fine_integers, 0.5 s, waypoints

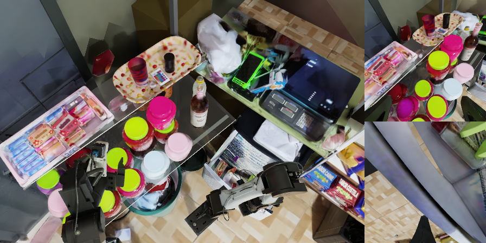R -87 -347 -62, 1 1 -100, -33 -94 -1, 0. L 284 16 452, 63 -59 -49, -72 -68 -11, 92. Camera -69 16 1231, 35 -29 -89, -64 -77 0
-8676,-34725,-6195,-30893,5196,-170,0,28387,1585,45234,22398,-10579,13732,9184

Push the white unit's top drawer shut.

-8292,-37234,-6112,-30887,5212,-123,0,28386,1591,45218,22413,-10576,13726,9217
